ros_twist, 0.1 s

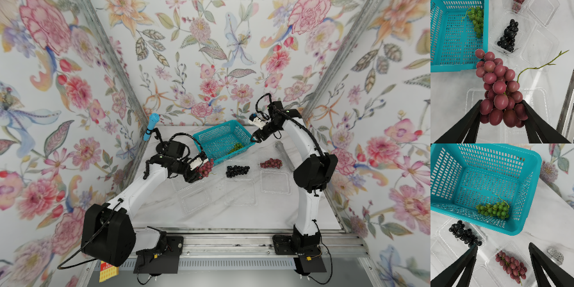R 496 -176 191, 32 37 -87, 72 -70 -3, 78. L 294 143 145, 26 -54 -80, -89 -46 2, 61. Camera -58 59 797, 64 0 -77, 0 -100 0

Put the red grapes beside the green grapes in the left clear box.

right_twist: {linear: {x: 0.039, y: 0.066, z: -0.056}, angular: {x: -0.03, y: 0.10, z: -0.45}}
right_gripper: {position: 0.079}
left_twist: {linear: {x: -0.123, y: 0.070, z: -0.047}, angular: {x: 0.01, y: 0.04, z: -0.12}}
left_gripper: {position: 0.056}
